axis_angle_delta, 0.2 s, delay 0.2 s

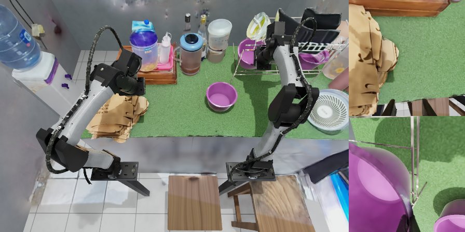R 458 -350 203, 45 -1 -89, -89 3 -45, 5. L 282 179 245, 44 -13 -89, -2 -99 13, 30. Camera -187 14 901, 47 2 -88, 1 -100 -2

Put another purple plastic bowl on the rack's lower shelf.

right position: 1.6 0.9 -3.4; rotation: -0.29 -0.85 -0.43 2.9; gripper: 0.0
left rotation: -0.49 0.51 -0.70 0.1; gripper: 3.0
